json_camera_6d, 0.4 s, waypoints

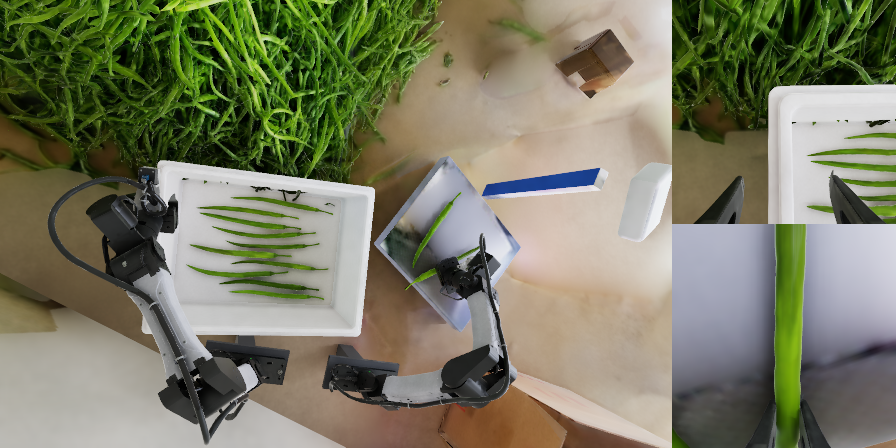R 338 147 1179, -13 -9 99, 39 91 14, 15. L -404 -61 825, -15 -59 80, 96 10 26, 59. Camera 1189, 27 4 -96
{"right": {"position": [0.338, 0.147, 1.179], "rotation": [0.914, -0.397, 0.079, 0.385, 0.913, 0.135], "gripper": 0.015}, "left": {"position": [-0.404, -0.061, 0.825], "rotation": [0.234, -0.802, -0.550, 0.961, 0.105, 0.256], "gripper": 0.059}}

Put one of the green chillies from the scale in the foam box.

{"right": {"position": [0.331, 0.149, 1.139], "rotation": [0.913, -0.398, 0.091, 0.386, 0.913, 0.130], "gripper": 0.013}, "left": {"position": [-0.404, -0.061, 0.825], "rotation": [0.234, -0.802, -0.550, 0.961, 0.105, 0.257], "gripper": 0.058}}
